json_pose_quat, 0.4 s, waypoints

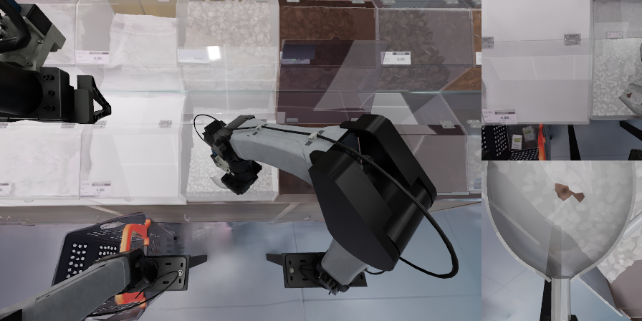R 226 -25 121, -11 -10 -99, 74 -67 -2, 12. L 277 271 415, 48 0 -88, -2 -100 -2, 92. Camera 51 -3 671, 43 -2 -90, -2 -100 2
{"right": {"position": [0.226, -0.025, 0.121], "rotation": [0.022, 0.911, 0.406, -0.068], "gripper": 0.012}, "left": {"position": [0.277, 0.271, 0.415], "rotation": [0.005, -0.969, 0.012, -0.248], "gripper": 0.092}}

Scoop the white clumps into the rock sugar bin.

{"right": {"position": [0.246, -0.008, 0.127], "rotation": [0.040, 0.909, 0.405, -0.092], "gripper": 0.000}}
